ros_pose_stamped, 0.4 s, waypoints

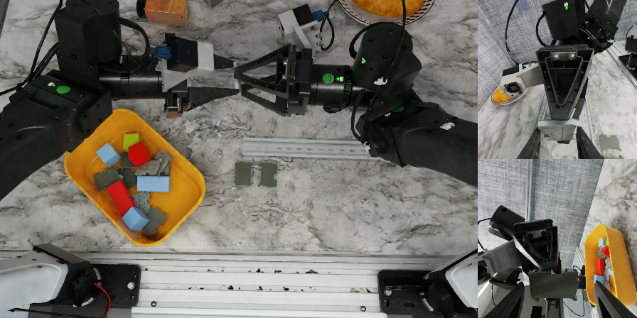R 281 16 215, 8 100 -3, 16 -4 -99, 68. L 280 39 226, 13 -96 -26, -96 -6 -26, 35. Camera 7 -6 712, 30 6 -95, 2 -100 -5
right_pose: {position: {x: 0.2808, y: 0.0163, z: 0.2147}, orientation: {x: -0.717, y: -0.032, z: -0.084, w: 0.691}}
right_gripper: {position: 0.0683}
left_pose: {position: {x: 0.2804, y: 0.0394, z: 0.2258}, orientation: {x: 0.523, y: -0.598, z: 0.507, w: 0.335}}
left_gripper: {position: 0.0348}

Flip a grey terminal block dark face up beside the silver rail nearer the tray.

right_pose: {position: {x: 0.2842, y: 0.0196, z: 0.2199}, orientation: {x: -0.715, y: -0.032, z: -0.086, w: 0.693}}
right_gripper: {position: 0.0369}
left_pose: {position: {x: 0.2809, y: 0.0396, z: 0.2254}, orientation: {x: 0.525, y: -0.597, z: 0.506, w: 0.334}}
left_gripper: {position: 0.0216}
